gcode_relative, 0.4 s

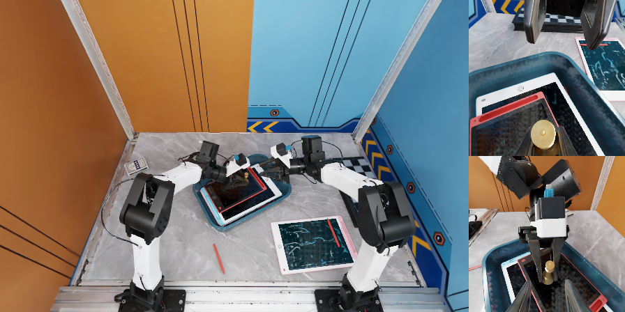R 382 -50 194, 5 97 -23, 100 -5 1, 36. L 386 11 119, 5 -87 -49, -99 -9 5, 25. Camera -126 54 875, 64 0 -77, 0 -100 0

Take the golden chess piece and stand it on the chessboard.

T1 G91 G1 X0.0 Y0.0 Z0.0 A0.0 B0.0 C0.0 S35.6
T2 G91 G1 X0.2 Y-0.3 Z-0.4 A0.1 B0.1 C0.0 S21.0
